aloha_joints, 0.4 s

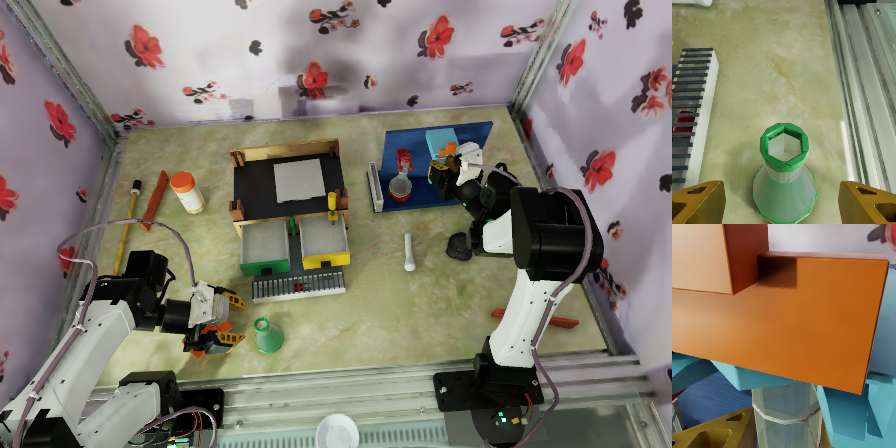R joints -8 112 39 69 -31 -3, 470 -284 125, 92 40 -6, 40 -92 0, 25. L joints -3 57 30 -60 60 87, 126 156 118, 0 -87 -50, -100 0 1, 50. Camera -117 -19 841, 52 -2 -85, -7 -100 -2
[-0.050, 0.999, 0.522, -1.047, 1.049, 1.516, 0.54, -0.136, 1.947, 0.672, 1.205, -0.545, -0.046, 0.27]

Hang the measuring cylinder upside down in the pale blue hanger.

[-0.050, 0.999, 0.522, -1.047, 1.049, 1.516, 0.54, -0.134, 1.965, 0.703, 1.180, -0.544, -0.040, 0.00]
